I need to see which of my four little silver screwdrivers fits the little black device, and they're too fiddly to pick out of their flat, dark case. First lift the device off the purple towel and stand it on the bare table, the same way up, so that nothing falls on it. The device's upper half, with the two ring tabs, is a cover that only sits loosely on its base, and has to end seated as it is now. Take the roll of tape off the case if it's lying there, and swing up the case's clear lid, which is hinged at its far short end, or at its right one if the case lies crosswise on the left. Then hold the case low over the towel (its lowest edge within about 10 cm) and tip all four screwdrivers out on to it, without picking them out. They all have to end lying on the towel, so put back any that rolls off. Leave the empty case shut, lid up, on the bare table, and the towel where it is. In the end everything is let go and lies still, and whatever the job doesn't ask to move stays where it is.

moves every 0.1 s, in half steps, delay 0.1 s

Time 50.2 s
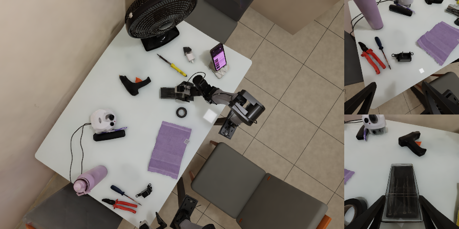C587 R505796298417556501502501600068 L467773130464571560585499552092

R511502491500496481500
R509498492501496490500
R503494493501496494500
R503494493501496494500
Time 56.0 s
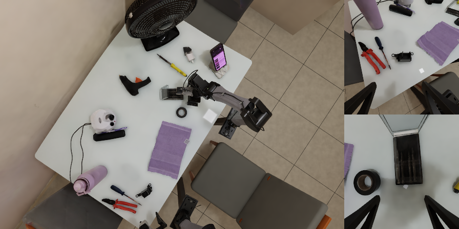C587 R520798293451587494505509599091 L467773130464571560585499552092

R421464529522490574500
R430454531520492561500
R441458526517494553500
R446462523514494548500
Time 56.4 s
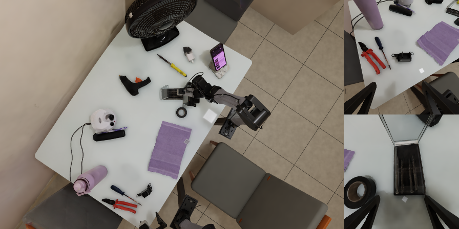C587 R515802294434575497502506600091 L467773130464571560585499552092

R454470518512496545500
R459470517512496540500
R464472514510496538500
R470476512508496535500
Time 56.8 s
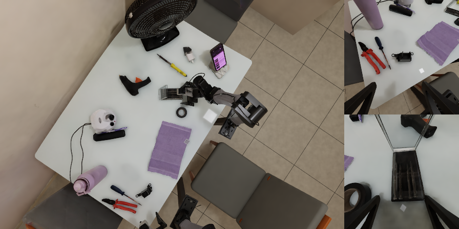C587 R511803295424565498501504600091 L467773130464571560585499552092

R475480509507496533500
R480480506505498526500
R485478503503498519500
R488478500503498515500
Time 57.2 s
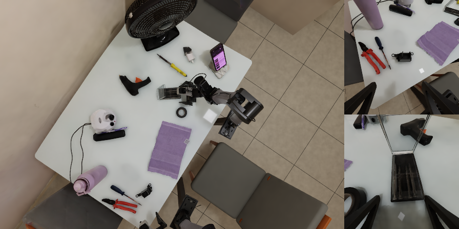C587 R510804296420559499501502600091 L467773130464571560585499552092

R488474503505496516500
R484470505506496517500
R484470505506496517500
R484470505505496516500
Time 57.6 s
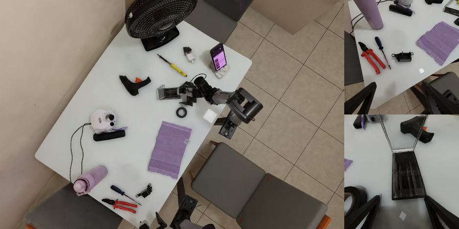C587 R510804295419559499501504600091 L467773130464571560585499552092

R485474507507496515500
R490480506506498510500
R493484507504500507500
R498492504
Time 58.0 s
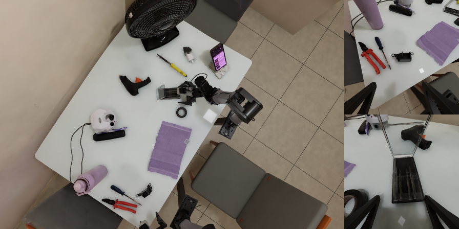C587 R508802296416555498499502600091 L467773130464571560585499552092

R499496503
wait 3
R485504510502492499500
R469508522502486499500
R469516522502486499500
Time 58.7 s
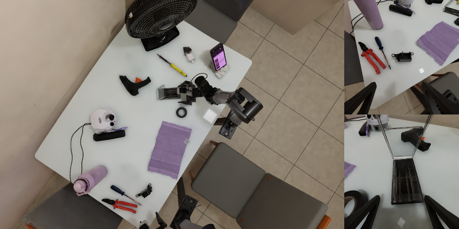C587 R507801297416553498499502600091 L467773130464571560585499552092

R480524513501490497500
R497532495500492496500
R498530494501494497500
R496520498
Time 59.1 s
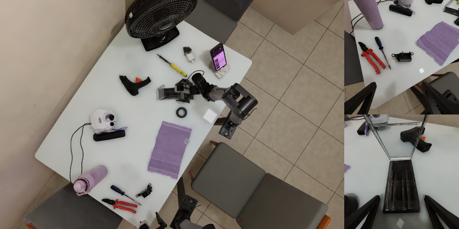C587 R505804299416554495496502600091 L467773130464571560585499552092

R497514499
R497510499
R498510497
R498510497
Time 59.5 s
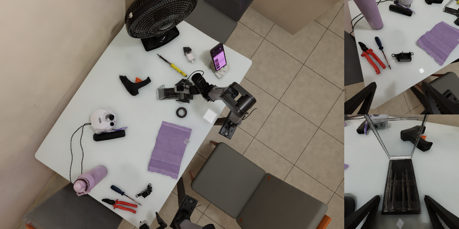C587 R504804299416553495495502600091 L467773130464571560585499552092

R498510497
R499508498501496497494
R501506497499498498494
R501506497498498497489
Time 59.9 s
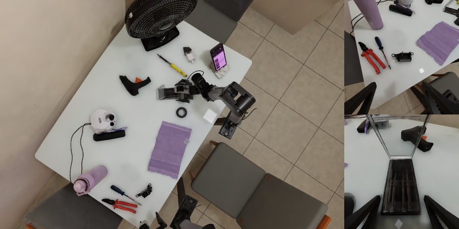C587 R504805299415553495494500600088 L467773130464571560585499552092

R502506499498500497489
R500506500498500497489
R501506502498502497489
R503506501498502497489
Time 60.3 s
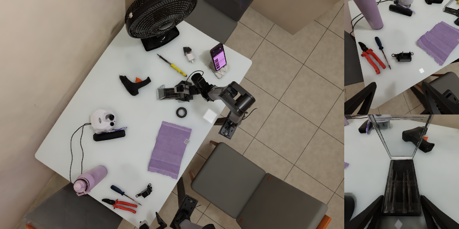C587 R504805299415552494493500600072 L467773130464571560585499552092

R504506500498502497489
R504506500498502497489
R504506500498502497494
R504504500498502497494
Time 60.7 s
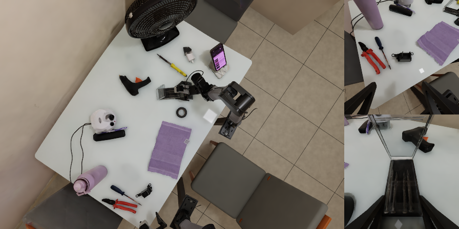C587 R504805299415552494493500600067 L467773130464571560585499552092

R504490500498502497494
R504474500498502497504
R503452501
R503434501
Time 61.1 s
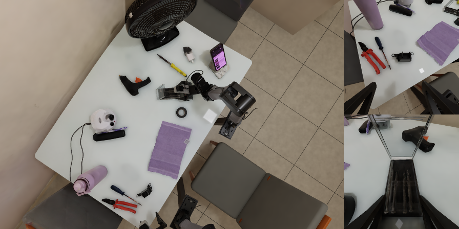C587 R504804298417555492493503600067 L467773130464571560585499552092

R498440504
R493450507506500506500
R491466508507500507500
R491470508507500507500
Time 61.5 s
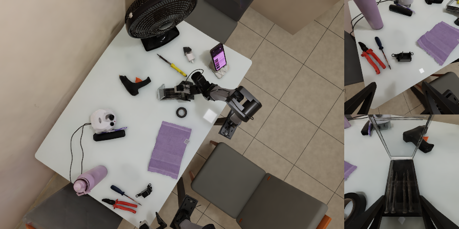C587 R506801297419557491494506600068 L467773130464571560585499552092

R486466511509500511500
R486464511510500512500
R485464514510500512500
R487468513509500511500
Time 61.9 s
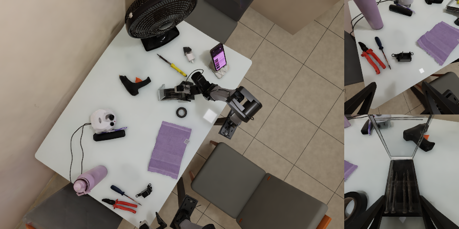C587 R506800298418557492494505600067 L467773130464571560585499552092

R488476510508500509500
R490486506504500507500
R493492504
R498494504
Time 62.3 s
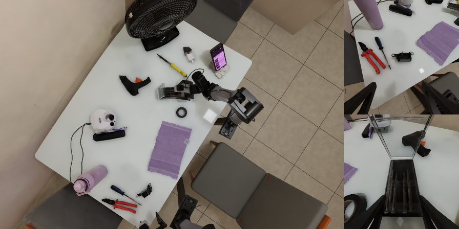C587 R504797299416555494494501600068 L467773130464571560585499552092

hold
hold
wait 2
R499472472503500512500
R497444447505500526500
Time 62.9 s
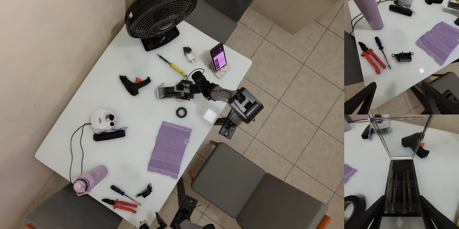C587 R504796299416553495494501600068 L467773130464571560585499552092

R500450422510502527500
R497474407509502521500
R498498411511506514500
R501506450507510507500
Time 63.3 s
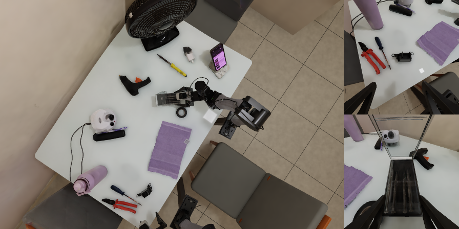C587 R503789284410542493490495599068 L467773130464571560585499552092

R501502457511514510500
R499496453514516510500
R502500432515516512500
R504500455513514509500
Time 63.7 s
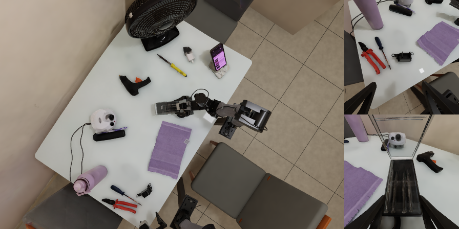C587 R502789271408539494489490599068 L467773130464571560585499552092

R504498466512520511500
R503496465515522512500
R505502442516518514500
R508508464512518507500
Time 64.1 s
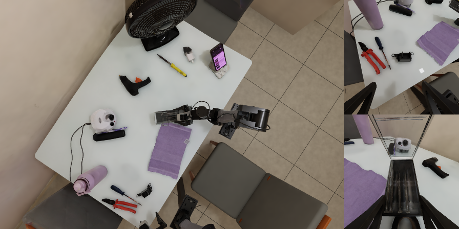C587 R501787258406533495489484598068 L467773130464571560585499552092

R508510476512524507500
R507502470514524510500
R509508447515522512500
R511510469513520509500
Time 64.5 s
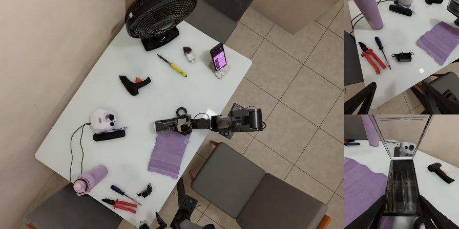C587 R501788249404529497491479597068 L467773130464571560585499552092

R507502481512526511500
R504494476513526513500
R502496451514524515500
R499494469510520512500
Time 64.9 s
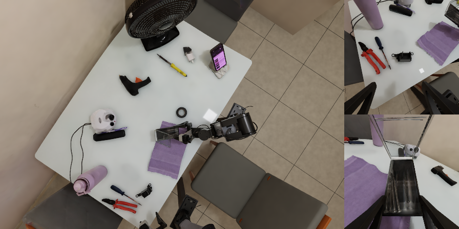C587 R501789238403526500493472596068 L467773130464571560585499552092

R498494478511524514500
R499494472513526513500
R499500451516522514500
R502502466515518509500
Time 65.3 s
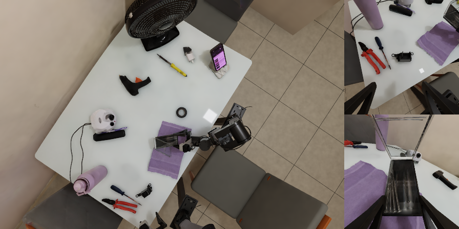C587 R500788226402519503497469595068 L467773130464571560585499552092

R504506476517522508500
R504508469520522509500
R503510453522520508500
R508514464519516504500
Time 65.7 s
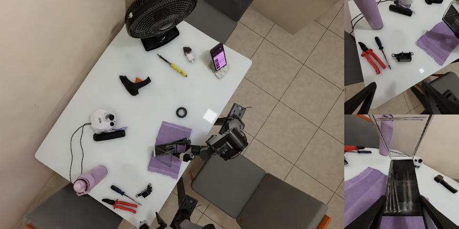C587 R499786215401512506502465594068 L467773130464571560585499552092

R508514502545516500500
R509518525571514492500
R508522528594508487500
R506522525605506485500
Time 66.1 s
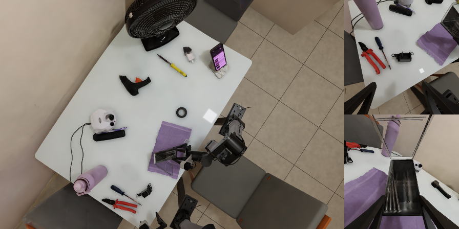C587 R499785210401508509503450586068 L467773130464571560585499552092

R507522522609502485500
R507522522611502483500
R506522520612502482500
R507522519614502481500
